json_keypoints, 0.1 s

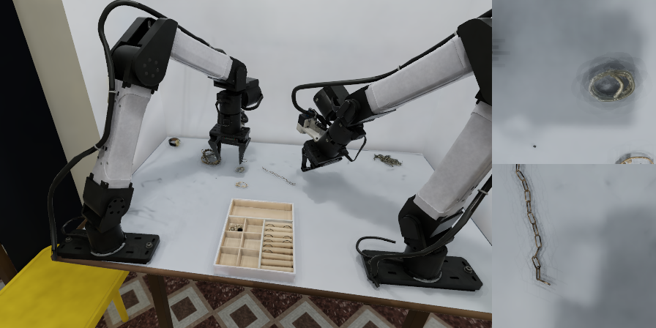R 272 -126 75, 45 31 -84, 57 -82 0, 40. L 320 101 61, 3 3 -100, -15 -99 -4, 61. Camera -425 -21 467, 87 9 -49, 10 -100 0
{"right": {"points": [218.1, -163.9, 175.6, 255.0, -101.8, 75.2, 289.2, -150.5, 75.3]}, "left": {"points": [315.9, 96.6, 181.3, 313.8, 60.6, 59.9, 325.8, 140.8, 63.0]}}

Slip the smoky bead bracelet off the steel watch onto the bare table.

{"right": {"points": [241.2, -174.0, 256.3, 275.9, -110.2, 156.1, 312.0, -158.7, 156.0]}, "left": {"points": [349.8, 121.1, 195.2, 333.4, 85.6, 74.6, 371.8, 157.7, 75.9]}}
